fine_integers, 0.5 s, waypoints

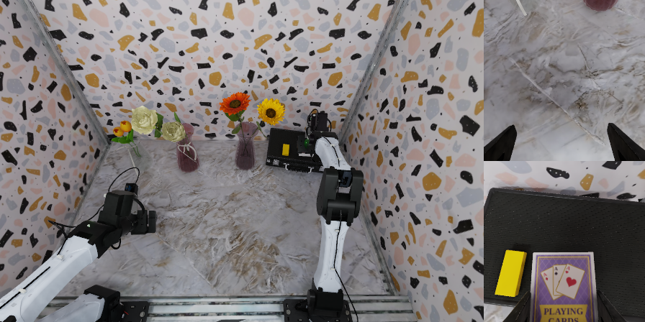R 600 -358 131, 64 -4 -77, -6 -100 0, 60. L 269 263 123, 64 1 -77, 1 -100 0, 97. Camera -132 -60 888, 65 -2 -76, -1 -100 2
60027,-35774,13113,29339,-816,10551,5970,26875,26291,12296,-29501,-167,-10702,9701

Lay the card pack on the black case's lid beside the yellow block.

62326,-39601,11707,28937,-2642,10260,1873,26890,26272,12326,-29512,-150,-10696,9838
